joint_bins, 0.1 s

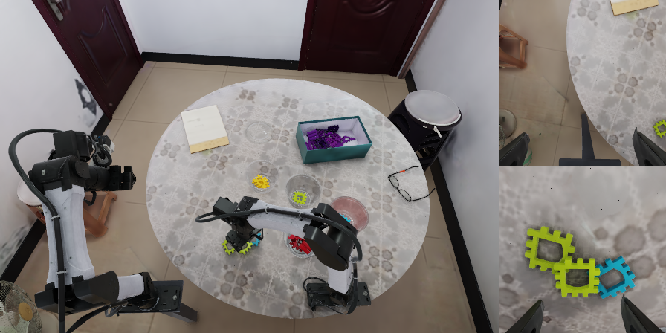R joints 60 107 75 -55 1 16, 178 -5 61, 4 5 -100, 70 -72 0, 69. L joints 13 77 99 -85 7 10, 271 356 319, 47 -1 -88, 2 -100 3, 92. Camera -136 -34 980, 56 0 -83, -2 -100 -2

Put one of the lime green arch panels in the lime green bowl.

128 128 128 128 128 128 195 128 128 128 128 128 128 255
